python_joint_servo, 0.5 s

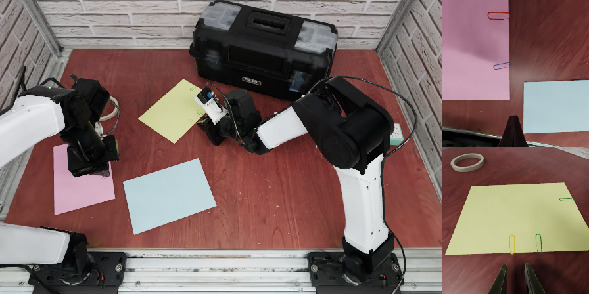R joints 37 122 59 31 -13 -7, 396 41 25, 52 67 -53, 78 -63 -2, 21. L joints -9 78 51 -63 0 -28, 206 266 83, -1 -1 -100, 31 -95 1, 0. Camera -118 -6 707, 53 0 -85, 0 -100 0
right.servo_j([0.649, 2.130, 1.022, 0.533, -0.228, -0.116])
right.gripper.move(0.021)
left.servo_j([-0.160, 1.355, 0.885, -1.100, 0.001, -0.493])
left.gripper.move(0.000)

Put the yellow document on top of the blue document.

right.servo_j([0.676, 2.163, 1.057, 0.587, -0.181, -0.095])
